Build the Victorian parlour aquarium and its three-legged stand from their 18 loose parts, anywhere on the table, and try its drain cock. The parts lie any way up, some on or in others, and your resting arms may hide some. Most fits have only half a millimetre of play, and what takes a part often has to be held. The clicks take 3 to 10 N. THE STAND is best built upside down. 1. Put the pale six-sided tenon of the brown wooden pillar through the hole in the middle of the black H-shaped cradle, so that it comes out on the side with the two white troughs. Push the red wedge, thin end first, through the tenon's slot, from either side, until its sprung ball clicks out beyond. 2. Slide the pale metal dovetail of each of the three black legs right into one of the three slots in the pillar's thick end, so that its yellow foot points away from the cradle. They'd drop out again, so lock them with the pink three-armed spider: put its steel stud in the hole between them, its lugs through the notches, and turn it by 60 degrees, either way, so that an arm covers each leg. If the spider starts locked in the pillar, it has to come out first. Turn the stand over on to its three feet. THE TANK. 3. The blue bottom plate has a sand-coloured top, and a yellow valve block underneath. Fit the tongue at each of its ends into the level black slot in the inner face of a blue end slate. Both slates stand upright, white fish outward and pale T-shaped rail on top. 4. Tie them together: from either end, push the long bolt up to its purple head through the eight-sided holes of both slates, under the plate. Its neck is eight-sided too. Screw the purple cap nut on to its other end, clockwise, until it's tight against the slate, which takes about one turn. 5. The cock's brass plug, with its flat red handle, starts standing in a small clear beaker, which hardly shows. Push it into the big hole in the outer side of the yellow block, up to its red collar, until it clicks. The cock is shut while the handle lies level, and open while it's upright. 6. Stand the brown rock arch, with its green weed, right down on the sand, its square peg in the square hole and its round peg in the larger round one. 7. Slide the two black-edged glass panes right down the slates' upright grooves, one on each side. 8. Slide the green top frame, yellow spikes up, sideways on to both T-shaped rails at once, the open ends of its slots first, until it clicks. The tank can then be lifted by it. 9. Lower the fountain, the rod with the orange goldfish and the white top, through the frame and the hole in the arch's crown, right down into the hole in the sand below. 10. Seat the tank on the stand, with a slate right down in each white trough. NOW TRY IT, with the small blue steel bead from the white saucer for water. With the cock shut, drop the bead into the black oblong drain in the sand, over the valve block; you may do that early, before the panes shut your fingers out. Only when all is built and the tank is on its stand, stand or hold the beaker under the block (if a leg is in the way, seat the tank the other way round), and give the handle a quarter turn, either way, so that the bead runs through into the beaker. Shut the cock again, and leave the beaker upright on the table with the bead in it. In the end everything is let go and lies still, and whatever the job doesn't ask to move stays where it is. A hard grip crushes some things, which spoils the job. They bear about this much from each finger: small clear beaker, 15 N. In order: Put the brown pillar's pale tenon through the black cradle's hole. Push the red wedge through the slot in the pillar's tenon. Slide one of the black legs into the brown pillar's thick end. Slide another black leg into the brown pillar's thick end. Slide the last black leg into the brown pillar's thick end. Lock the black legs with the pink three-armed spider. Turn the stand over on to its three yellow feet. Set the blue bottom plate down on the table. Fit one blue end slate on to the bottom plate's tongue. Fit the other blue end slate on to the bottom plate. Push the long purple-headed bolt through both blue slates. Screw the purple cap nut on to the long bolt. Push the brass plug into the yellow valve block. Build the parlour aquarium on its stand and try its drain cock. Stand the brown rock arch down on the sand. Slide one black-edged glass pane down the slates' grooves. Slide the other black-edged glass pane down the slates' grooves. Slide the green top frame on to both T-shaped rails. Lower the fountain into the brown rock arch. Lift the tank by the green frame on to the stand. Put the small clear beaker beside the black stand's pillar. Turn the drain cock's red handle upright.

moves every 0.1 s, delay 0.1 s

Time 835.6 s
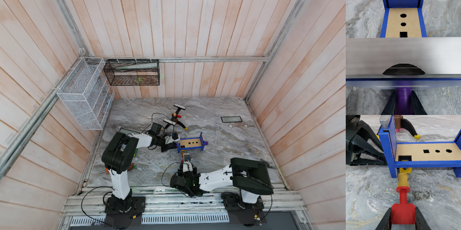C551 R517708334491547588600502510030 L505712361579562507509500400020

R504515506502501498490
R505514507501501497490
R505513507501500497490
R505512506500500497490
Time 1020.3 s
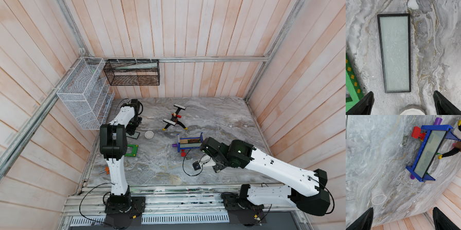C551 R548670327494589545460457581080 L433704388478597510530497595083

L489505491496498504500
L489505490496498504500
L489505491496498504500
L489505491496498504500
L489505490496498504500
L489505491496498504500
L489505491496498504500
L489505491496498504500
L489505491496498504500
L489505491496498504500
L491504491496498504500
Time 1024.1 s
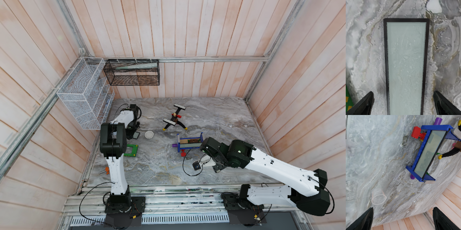C551 R548670327494589545460457581080 L428715386474596506526500597083

L501504503
L501504503
L501504503
L501504503
L501504503
L501504502
L501502502
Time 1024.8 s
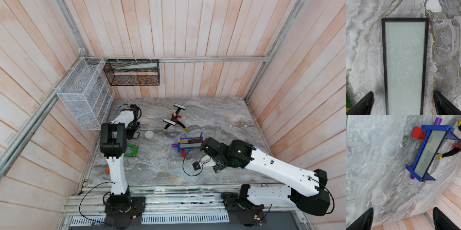C551 R548670327494589545460457581080 L428715386474596506527501596083

hold
hold
hold
hold
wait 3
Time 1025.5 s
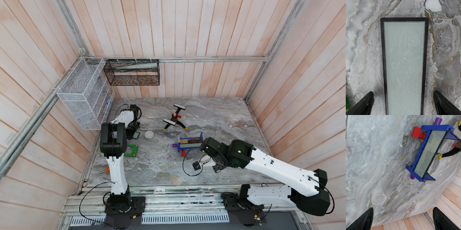C551 R548670327494589545460457581080 L428716386474596506527501596083

hold
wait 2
L501500502501500499460
L501500502501500499460
L501500500500500499478
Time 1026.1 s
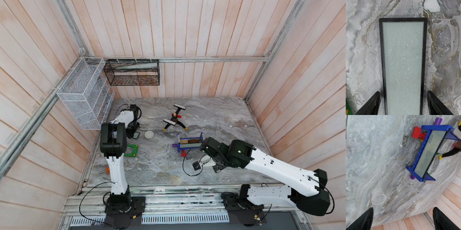C551 R548670327494589545460457581080 L428716387475596507527500596055

L501501500500500499488
L501501500500500499488
L501501500500500499488
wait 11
L501486499
L501472499
L502458498
L503445498
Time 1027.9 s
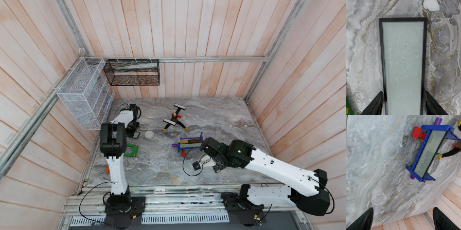C551 R548670327494589545460457581080 L429713387478597506527501596055

L507431494501500503490
L512420489502500503490
L518419486504507504490
L523423483505514504490
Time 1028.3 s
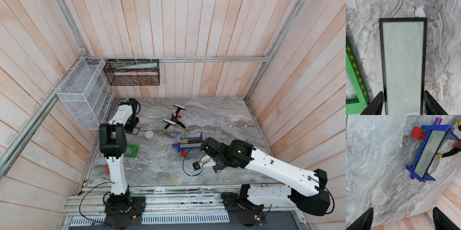C551 R548670327494589545460457581080 L431699387478597506529500596055

L523441483504520505490
L519455488505524506490
L515466493505526506490
L514473494506527507490
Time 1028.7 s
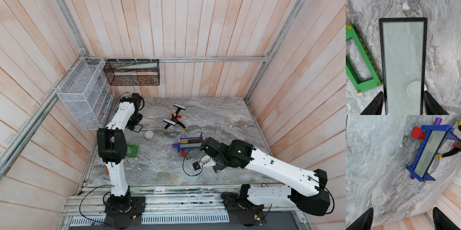C551 R548670327494589545460457581080 L439688383479597512549500587055

L514475498508528507490
L515475501510529507490
L515474504511529507490
L515473505512529508490
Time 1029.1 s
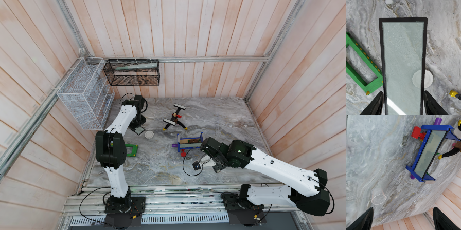C551 R548670327494589545460457581080 L444687381481596518571501571055

L516473506512529508490
L516473506513529508490
L516473507514528508490
L516473507514528509490
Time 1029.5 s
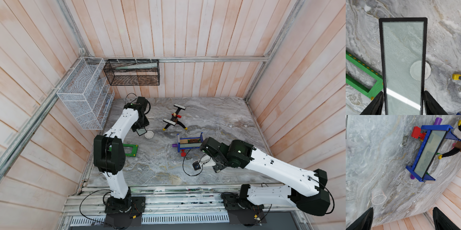C551 R548670327494589545460457581080 L449686379484595527588502548055

L517472508514528509490
L517471509515528509490
L517471509516527509490
L517471508516527510490
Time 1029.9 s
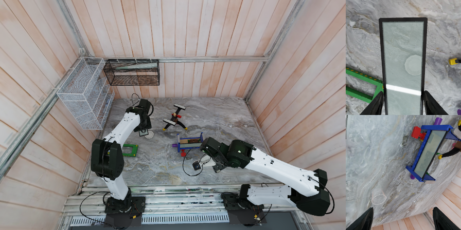C551 R548670327494589545460457581080 L454685379487593535597505522055

L518470509517527510490
L518469510517527510490
L517468511518526510490
L518468511518526510490
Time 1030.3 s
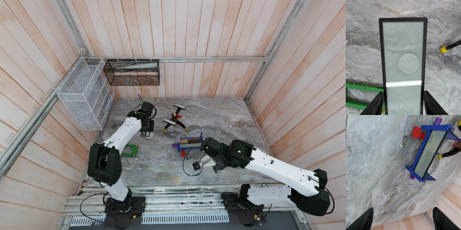C551 R548670327494589545460457581080 L459684378491590542599511498055

L519468511519526511490
L519467510519526511490
L519466511520525511490
L519465511521524511490
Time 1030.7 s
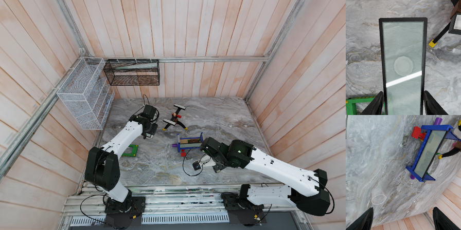C551 R548670327494589545460457581080 L465684377496587550593522469055

L520465511521524511490
L520464511522524511490
L519463512522523511490
L519462512523523511490
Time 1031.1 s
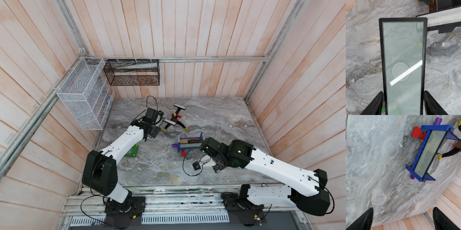C551 R548670327494589545460457581080 L470683376502582557579534448055

L520461512523522511490
L521461512524522511490
L521461512524522511490
L521460511525521511490
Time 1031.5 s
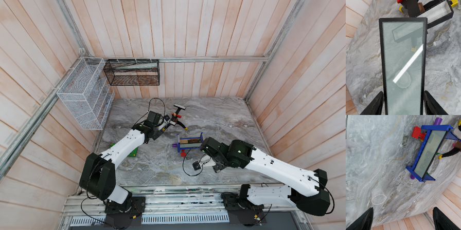C551 R548670327494589545460457581080 L476682376508577563559547434055

L521459511526521510490
L522458511526521510490
L522456511527520510490
L523455511527520510490
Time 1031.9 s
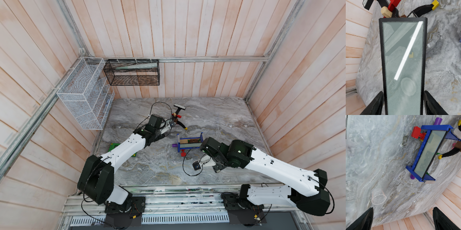C551 R548670327494589545460457581080 L481682375514572568535561429055

L524455510528519510490
L523455510528519510490
L523454509528518509490
L523453509529518509490
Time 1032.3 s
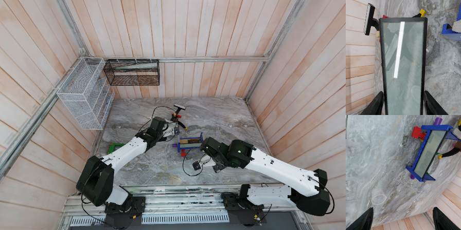C551 R548670327494589545460457581080 L486682375519566572512571431055

L524452509529518509490
L524451508530517508490
L524450508530517508490
L524450507531516508490
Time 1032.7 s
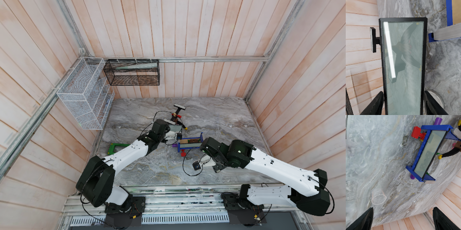C551 R548670327494589545460457581080 L492681375526558577484581444055

L524450507530515507490
L522451506528513505490
L519452506526511503490
L515455506522507499490
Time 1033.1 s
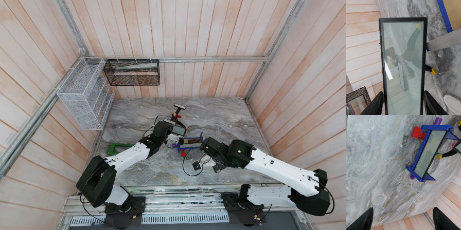C551 R548670327494589545460457581080 L497678375533550580465585461055

L514457506520506498490
L515458505520506498490
L516459504520506499490
L516461503520507500490
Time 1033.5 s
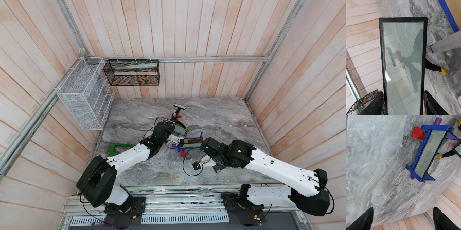C551 R548670327494589545460457581080 L499676375536545582457586471055

L513463504517504498490
L510465505515502495490
L508466505512500493490
L507467505511500492490
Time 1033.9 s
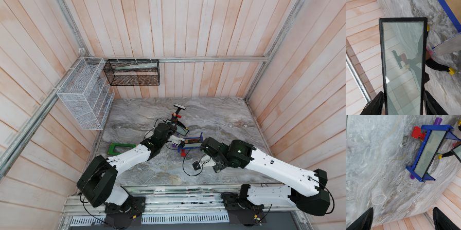C551 R548670327494589545460457581080 L501675375538542582452585478055

L507467505510499492490
L507467505510499492490
L506468505510499492490
L506467505510499492490
L506467505510499492490
L506467505510499492490
L506467505510499492490
L506467505510499491490
L506467505510499491490
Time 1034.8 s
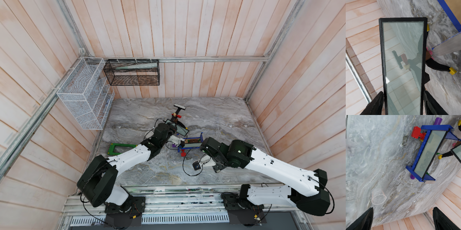C551 R548670327494589545460457581080 L501675375538542582452585479055

L500500500500500500490
hold
L500498500
L502489501503500497490
L503483502505499496490
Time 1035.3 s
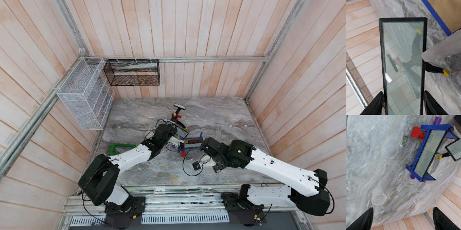C551 R548670327494589545460457581080 L501679374538547580449582476055

L502484502505499496490
L503484502505499496490
L502479503506499495490
L503474503507499494490
L503469504509498492490
L504464504510498491490
L504459505512498490490
L504454505513497489490
L504450505514497487490
L505447505515497487490
L505445505516497486490
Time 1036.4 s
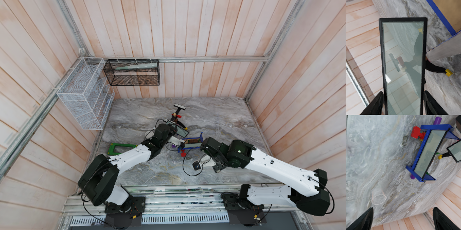C551 R548670327494589545460457581080 L501677374539543581450584479055

L505445505515497486490
L503449505514497487490
L502453505513497488490
L502456504512497488490
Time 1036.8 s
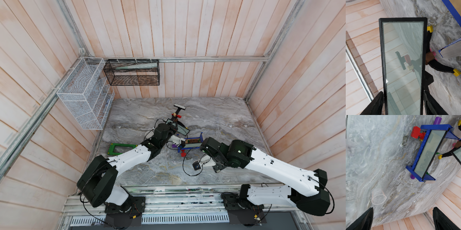C551 R548670327494589545460457581080 L502673374540539583453586482055

L502458504511497489490
L501459504511497489490
L501460503510497489490
L501460503510497490490
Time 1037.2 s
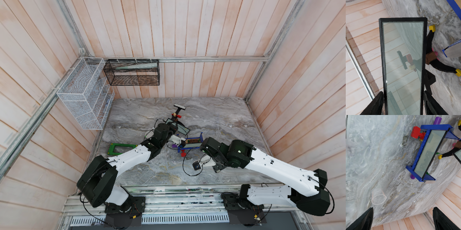C551 R548670327494589545460457581080 L502673375541538583453587483055

L501460503510497490490
L501460503510497490490
L501460503510497490490
L501460503510497490490
L501463503510497490490
L502471504508498492490
L502482504505499495490
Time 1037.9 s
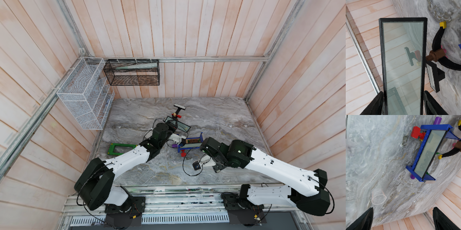C551 R548670327494589545460457581080 L502665375541530586459590488055

L502490503503499497490
L502491503502499497490
L502492503502500498490
L502492502
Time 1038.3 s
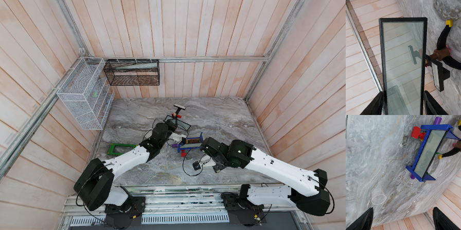C551 R548670327494589545460457581080 L502665375541529587460591488055

L502492502
L502492502
L502492502
L502492502
L502492502
L502492502
L502492502
R495497510495504505496 L502492502
R489495520489507510500 L502492502
R482492528485509515492 L502493502
R475491528483507519494 L501494502
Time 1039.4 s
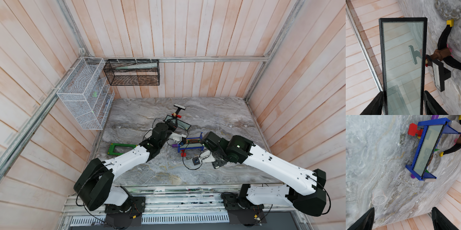C551 R548669331494591540468460586075 L502664375541528587460591489055

R472491525483506521492 L501497501
R471490524483506523494
R470489524483505524492
R470489525483506524494
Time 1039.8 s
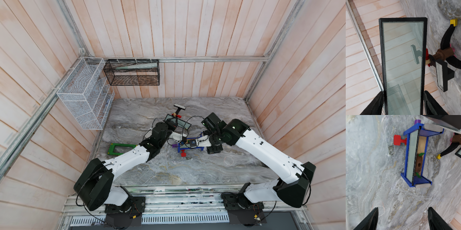C551 R543667342482594528485470594065 L503663375541527587461592490055

R469488525483506525492
R469488524483506525494
R469487524483507526492
R469486525483507527494
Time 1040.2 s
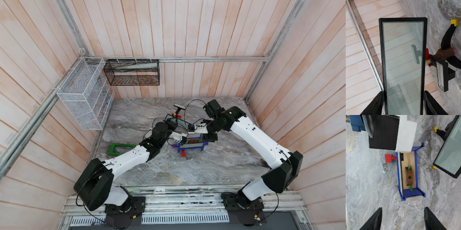C551 R536665354463592515501484599054 L503663376541527587461592490055

R469485526483507527491
R469484527484507528494
R468483527484507529492
R469482527485506529494
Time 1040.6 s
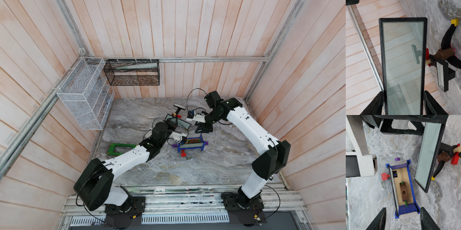C551 R530663365445583507513500599043 L503663376541527587461592490055

R474483518489504523500
R475484516491503521494
R476484514492502520494
R477485516492502519500
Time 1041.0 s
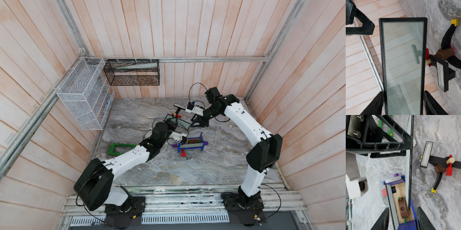C551 R525661371432573504518511598035 L503663376541527587461592490055

R481488515493502517500
R482492509495501513500
R483494505496500510500
R483496502497499509500
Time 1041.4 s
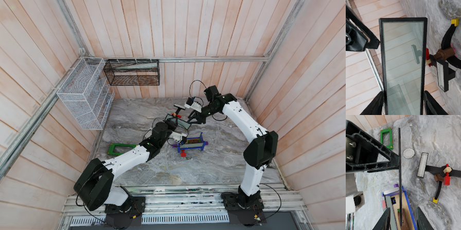C551 R522660375426567504521517596035 L503663376541527587461592490055

R483499501497498508500
R483501500497498507500
R483504499497498506500
R483505497497497506500
